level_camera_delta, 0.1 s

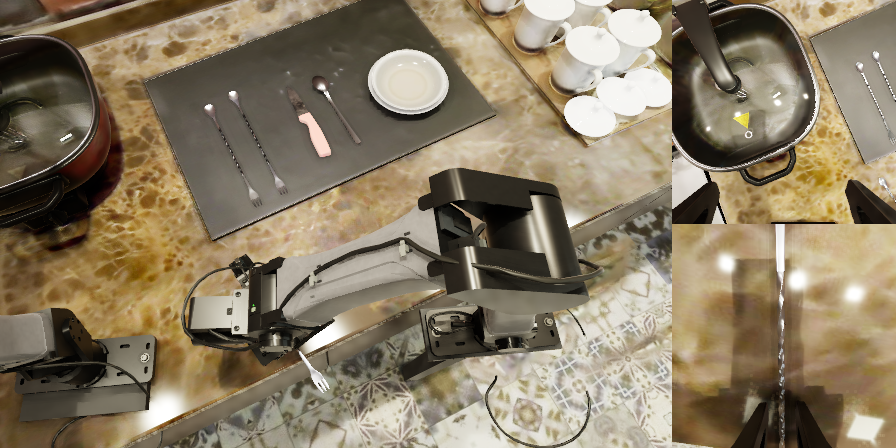R -79 699 128, -8 99 12, 80 -1 60, 22. L -441 398 347, -5 89 45, 100 2 7, 92. Camera 713, 0 91 40, 100 0 0

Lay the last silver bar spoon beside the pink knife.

R501503499500501501501 L500500500500500500500
